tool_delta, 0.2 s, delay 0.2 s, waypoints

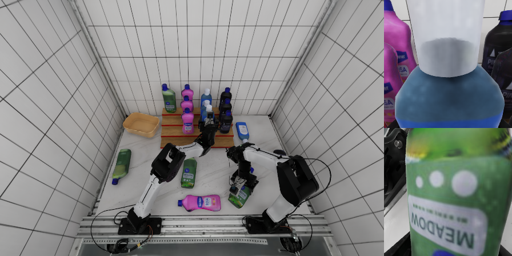R 268 822 277, 13 90 -41, -71 38 60, 73. L 95 695 666, 0 1 100, 100 0 0, 72. Camera 889, 0 76 64, 100 1 0

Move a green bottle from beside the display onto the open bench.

R498505520479499495486 L500500500500501499485
